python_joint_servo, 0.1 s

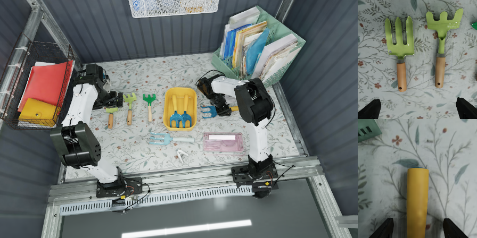R joints 24 121 81 -65 30 115, 331 -251 18, -1 -55 -84, -100 -3 3, 57. L joints 3 95 81 -63 0 3, 347 319 140, 23 0 -97, -1 -100 0, 90. Camera -163 38 922, 46 -3 -89, -10 -99 -2
right.servo_j([0.410, 2.113, 1.415, -1.137, 0.530, 2.013])
right.gripper.move(0.057)
left.servo_j([0.049, 1.654, 1.408, -1.101, -0.005, 0.057])
left.gripper.move(0.090)

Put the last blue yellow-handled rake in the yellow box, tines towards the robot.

right.servo_j([0.419, 2.106, 1.410, -1.120, 0.509, 2.027])
right.gripper.move(0.058)
